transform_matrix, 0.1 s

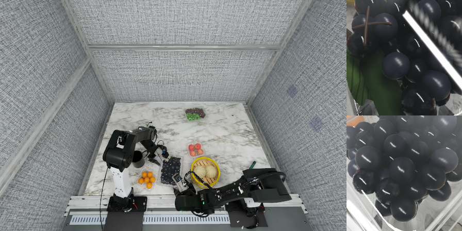R 79 39 33, 57 46 -68, 62 -79 -2, 47. L 227 125 30, -37 -56 -74, -83 55 0, 70. Camera -114 69 889, 63 -1 -77, -1 -100 0
right matrix: 0.542 0.616 0.572 0.079 0.408 -0.788 0.462 0.039 0.735 -0.017 -0.678 0.033; gripper: 0.047
left matrix: -0.413 -0.832 -0.370 0.227 -0.614 0.555 -0.562 0.125 0.673 -0.005 -0.740 0.030; gripper: 0.070

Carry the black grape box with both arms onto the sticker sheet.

right matrix: 0.526 0.609 0.594 0.085 0.422 -0.793 0.440 0.030 0.739 0.019 -0.674 0.032; gripper: 0.046
left matrix: -0.410 -0.827 -0.384 0.224 -0.615 0.562 -0.553 0.127 0.674 0.009 -0.739 0.029; gripper: 0.069
